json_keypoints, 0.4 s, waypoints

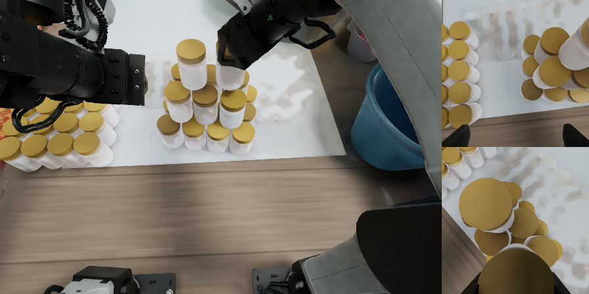R 387 -45 275, 39 42 -82, 73 -68 0, 54. L 317 149 272, 60 -5 -80, -10 -99 -1, 83. Camera 50 -3 550, 46 -4 -89, -4 -100 2
{"right": {"points": [340.5, -94.9, 373.6, 359.7, -19.8, 274.9, 413.7, -69.8, 274.8]}, "left": {"points": [245.3, 155.4, 368.1, 311.8, 98.0, 271.4, 322.0, 200.7, 272.5]}}

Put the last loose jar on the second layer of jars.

{"right": {"points": [347.3, -87.6, 364.9, 372.8, -16.6, 266.5, 418.0, -59.3, 267.0]}, "left": {"points": [245.5, 155.3, 368.2, 311.8, 97.9, 271.4, 322.0, 200.7, 272.5]}}
